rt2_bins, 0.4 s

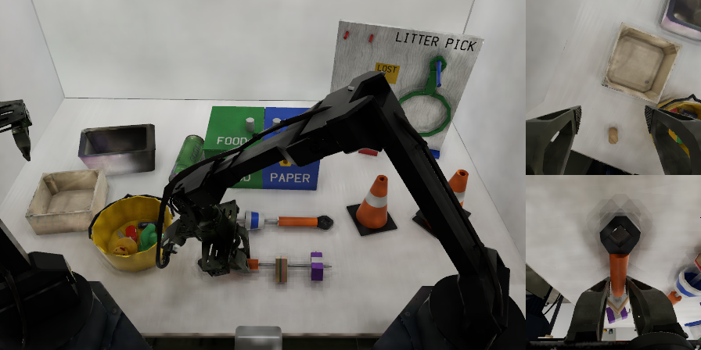R 186 35 22, -3 -39 -92, 100 -6 -1, 20. L 275 463 211, 15 5 -99, 44 -90 2, 66. Camera -257 -6 697, 72 1 -70, 1 -100 0

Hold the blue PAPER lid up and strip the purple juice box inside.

0 131 124 154 136 132 165 255 142 95 128 121 107 79 101
